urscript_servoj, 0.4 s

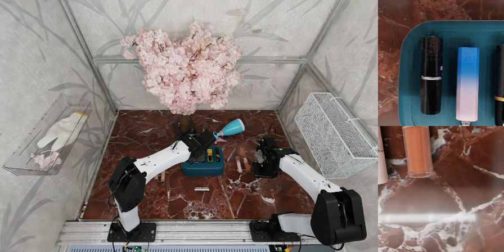R joints 7 76 48 -54 0 9, 232 -275 84, 13 2 -99, -4 -100 -3, 38. L joints -48 103 84 -55 -21 -47, 306 49 143, 44 5 -90, 3 -100 -4, 36. Camera -117 60 889, 63 0 -77, 0 -100 0
servoj([0.1157, 1.3322, 0.8338, -0.9366, -0.0004, 0.1635]) # right
rq_move(155) # right
servoj([-0.8316, 1.8052, 1.4723, -0.9684, -0.3599, -0.8164]) # left
rq_move(158) # left

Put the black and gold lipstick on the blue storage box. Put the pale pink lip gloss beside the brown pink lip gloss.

servoj([0.0903, 1.2307, 0.7914, -0.9573, 0.0076, 0.0939]) # right
rq_move(154) # right
servoj([-0.7869, 1.6844, 1.3908, -0.9789, -0.3106, -0.7530]) # left
rq_move(155) # left
